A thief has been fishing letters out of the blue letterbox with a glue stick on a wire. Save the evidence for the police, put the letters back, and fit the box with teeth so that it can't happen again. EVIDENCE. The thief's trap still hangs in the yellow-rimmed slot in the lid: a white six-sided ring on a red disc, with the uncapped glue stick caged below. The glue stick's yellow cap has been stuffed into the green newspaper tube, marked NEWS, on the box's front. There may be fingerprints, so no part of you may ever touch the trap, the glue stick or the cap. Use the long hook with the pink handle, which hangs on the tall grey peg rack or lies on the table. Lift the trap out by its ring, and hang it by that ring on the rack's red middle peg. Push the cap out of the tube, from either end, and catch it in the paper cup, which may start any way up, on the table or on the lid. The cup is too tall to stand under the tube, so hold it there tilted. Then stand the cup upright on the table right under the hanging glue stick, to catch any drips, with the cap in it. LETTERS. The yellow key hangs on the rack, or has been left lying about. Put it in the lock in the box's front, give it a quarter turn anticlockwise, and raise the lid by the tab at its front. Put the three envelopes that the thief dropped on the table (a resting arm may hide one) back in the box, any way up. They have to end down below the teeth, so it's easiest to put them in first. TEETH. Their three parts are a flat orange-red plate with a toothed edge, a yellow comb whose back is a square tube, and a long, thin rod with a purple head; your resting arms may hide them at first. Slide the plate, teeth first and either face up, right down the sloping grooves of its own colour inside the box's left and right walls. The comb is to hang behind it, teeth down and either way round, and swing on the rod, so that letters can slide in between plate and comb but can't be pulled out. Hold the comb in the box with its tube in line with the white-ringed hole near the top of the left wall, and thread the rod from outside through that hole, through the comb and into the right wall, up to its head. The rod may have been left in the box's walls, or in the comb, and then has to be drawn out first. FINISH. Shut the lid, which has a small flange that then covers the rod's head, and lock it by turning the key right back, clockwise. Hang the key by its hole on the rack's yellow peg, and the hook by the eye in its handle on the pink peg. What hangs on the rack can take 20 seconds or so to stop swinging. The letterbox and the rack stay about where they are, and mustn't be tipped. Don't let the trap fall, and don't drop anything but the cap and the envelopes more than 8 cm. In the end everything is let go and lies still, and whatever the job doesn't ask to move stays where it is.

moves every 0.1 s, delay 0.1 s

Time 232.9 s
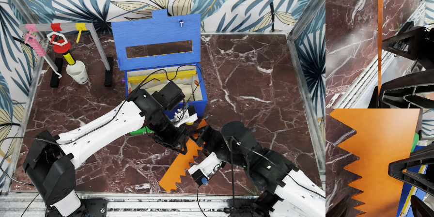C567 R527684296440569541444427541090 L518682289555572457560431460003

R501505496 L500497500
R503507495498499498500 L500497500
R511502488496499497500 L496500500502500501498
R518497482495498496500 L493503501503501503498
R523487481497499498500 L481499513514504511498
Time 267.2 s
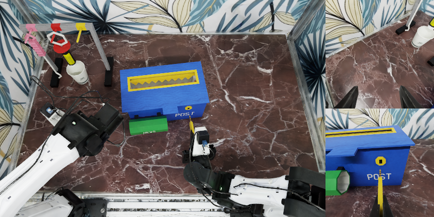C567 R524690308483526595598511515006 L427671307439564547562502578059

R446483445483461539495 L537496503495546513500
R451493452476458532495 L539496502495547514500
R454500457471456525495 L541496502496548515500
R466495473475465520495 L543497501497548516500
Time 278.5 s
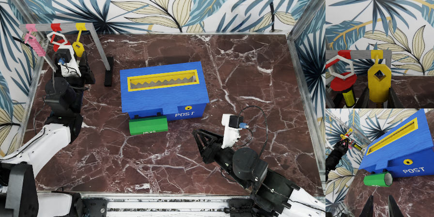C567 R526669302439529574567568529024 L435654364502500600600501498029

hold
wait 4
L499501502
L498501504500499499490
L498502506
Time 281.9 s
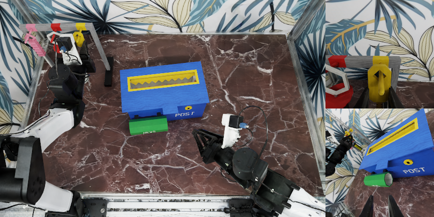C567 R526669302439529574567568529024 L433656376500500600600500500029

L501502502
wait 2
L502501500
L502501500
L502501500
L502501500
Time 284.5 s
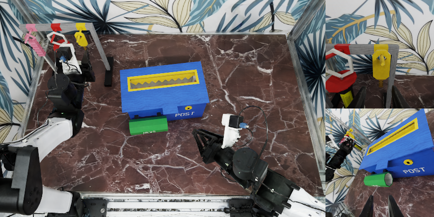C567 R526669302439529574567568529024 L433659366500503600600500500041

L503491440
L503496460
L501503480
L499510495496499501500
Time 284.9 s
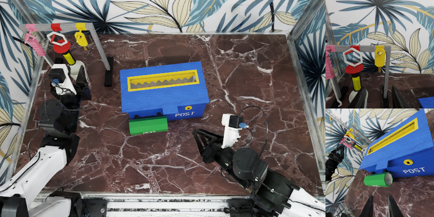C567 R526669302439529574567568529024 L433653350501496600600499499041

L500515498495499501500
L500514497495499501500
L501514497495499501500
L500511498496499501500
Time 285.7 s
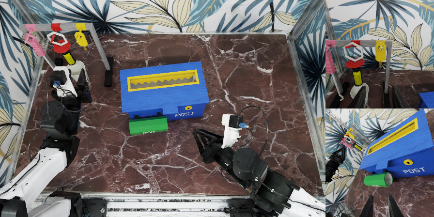C567 R526669302439529574567568529024 L433657349500501600600500500041

hold
hold
hold
hold
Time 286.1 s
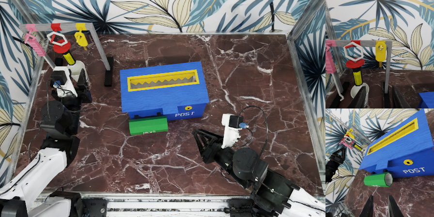C567 R526669302439529574567568529024 L433657349500501600600500500041

hold
hold
hold
hold
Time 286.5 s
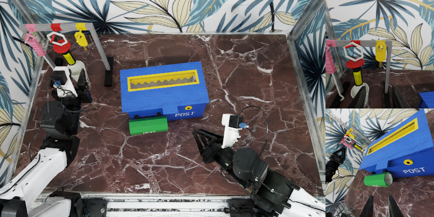C567 R526669302439529574567568529024 L433657349500501600600500500041

hold
hold
hold
hold
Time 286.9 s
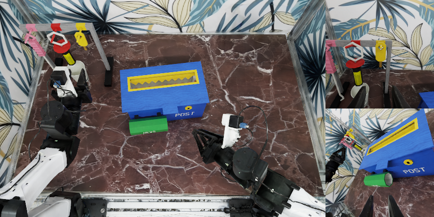C567 R526669302439529574567568529024 L433657349500501600600500500041

hold
hold
hold
hold
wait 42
done
